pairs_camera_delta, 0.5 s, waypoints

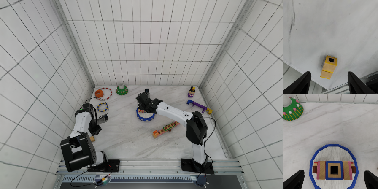R 35 68 896, -4 -9 100, 100 -2 4, 91. L -336 261 821, -11 65 75, 71 58 -40, 55. Camera 893, 0 -65 -76

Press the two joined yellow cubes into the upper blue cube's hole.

R: position x=+1 y=+0 z=-2 rotation rx=+0.0 ry=-0.2 rz=-0.2 grip=+1 | L: position x=-32 y=+44 z=+12 rotation rx=-9.6 ry=+5.6 rz=+16.1 grip=+1
